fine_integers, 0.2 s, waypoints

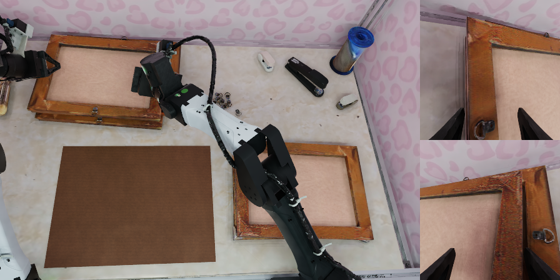R 563 79 77, 74 29 -60, 8 -93 -35, 84. L 592 366 75, 52 -43 -73, -14 -89 42, 65. Camera -8 11 863, 43 -10 -90, -4 -100 9
56297,7903,7739,-25326,1033,-11532,8449,59167,36561,7490,25631,-163,7788,6481

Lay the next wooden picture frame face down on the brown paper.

55241,9880,10088,-24901,521,-11146,8412,58025,33452,9191,25061,-406,7146,6444
